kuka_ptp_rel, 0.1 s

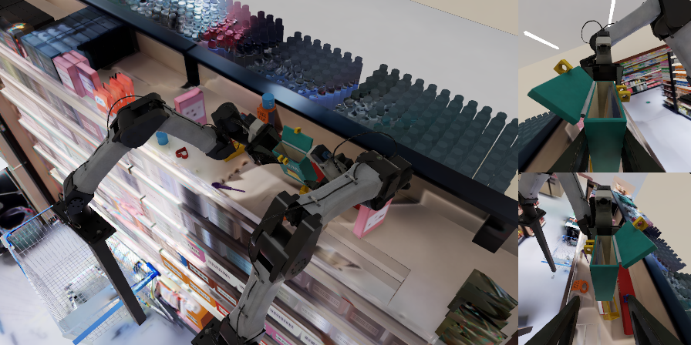R joints -11 112 104 -81 -65 -109, 396 -220 273, 18 89 -42, 95 -4 32, 65. L joints -31 137 90 70 64 -3, 406 -112 255, -10 -98 18, -95 4 -31, 36. Camera -190 -532 1023, 50 42 -75, 64 -77 0

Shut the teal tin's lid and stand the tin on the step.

R: PTP_REL {A1 0.66, A2 -0.20, A3 -0.87, A4 1.50, A5 0.13, A6 1.92}
R: GRIP(63.8)
L: PTP_REL {A1 0.01, A2 0.01, A3 -0.03, A4 0.05, A5 0.02, A6 -0.04}
L: GRIP(0.0)
